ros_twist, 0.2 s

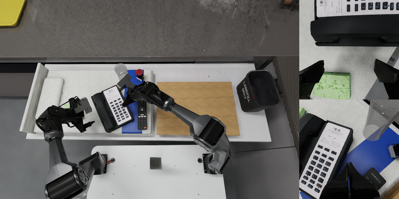R 318 120 160, 29 48 -82, 78 -62 -8, 0. L 229 326 146, 32 -23 -92, -88 -43 -20, 95. Camera 13 -9 933, 34 3 -94, -1 -100 -4

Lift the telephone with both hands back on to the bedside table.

right_twist: {linear: {x: 0.001, y: -0.001, z: 0.002}, angular: {x: 0.00, y: -0.01, z: -0.01}}
right_gripper: {position: 0.000}
left_twist: {linear: {x: 0.002, y: 0.003, z: 0.002}, angular: {x: 0.00, y: 0.00, z: 0.01}}
left_gripper: {position: 0.095}
